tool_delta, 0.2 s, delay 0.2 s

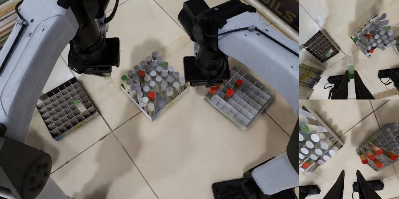R 105 583 292, -1 100 1, 100 1 2, 29. L -133 499 287, 2 100 3, 100 -2 1, 15. Camera 705, -5 92 39, 100 5 0

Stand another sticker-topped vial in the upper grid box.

R501440496503504507501 L503429495497518496495
